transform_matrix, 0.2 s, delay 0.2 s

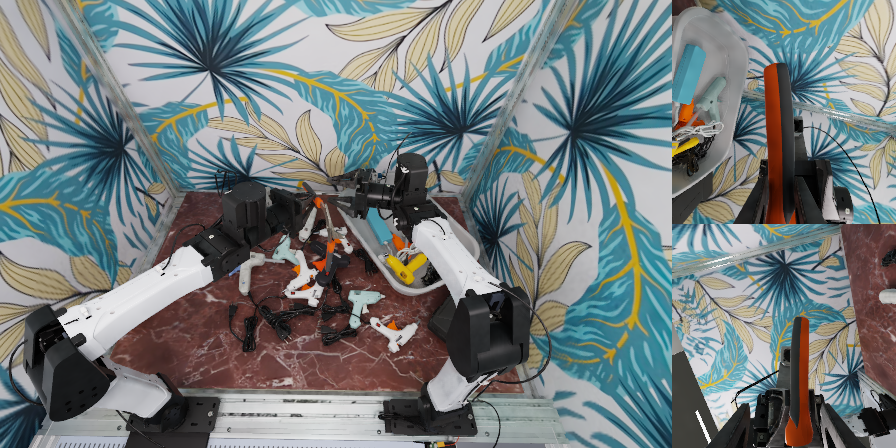R 414 -60 355, 24 97 -9, -26 -3 -96, 49. L 392 -9 345, 75 -62 -23, 28 -1 96, 18. Camera -65 -66 832, 62 -1 -78, 1 -100 1
right matrix: 0.935 -0.264 0.239 0.414 -0.254 -0.026 0.967 -0.060 -0.249 -0.964 -0.091 0.355; gripper: 0.049
left matrix: 0.597 0.284 0.750 0.392 0.784 -0.008 -0.621 -0.009 -0.170 0.959 -0.228 0.345; gripper: 0.018

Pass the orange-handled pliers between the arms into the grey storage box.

right matrix: 0.937 -0.258 0.234 0.414 -0.248 -0.025 0.968 -0.059 -0.244 -0.966 -0.087 0.355; gripper: 0.050
left matrix: 0.608 0.260 0.750 0.390 0.776 0.006 -0.631 -0.010 -0.168 0.966 -0.198 0.355; gripper: 0.000
